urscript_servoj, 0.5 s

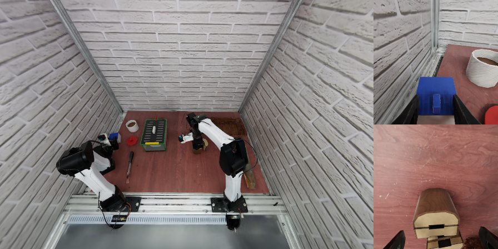R joints 28 114 100 -73 1 -71, 349 -123 109, 4 2 -100, 99 16 4, 94. L joints 33 116 28 80 18 2, 395 497 71, 95 26 -15, 26 -96 1, 46. Camera -52 -55 810, 62 -1 -78, 0 -100 1
servoj([0.4862, 1.9868, 1.7405, -1.2654, 0.0091, -1.2466]) # right
rq_move(0) # right
servoj([0.5734, 2.0307, 0.4804, 1.4019, 0.3063, 0.0430]) # left
rq_move(132) # left

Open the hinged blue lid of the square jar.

rq_move(180) # left
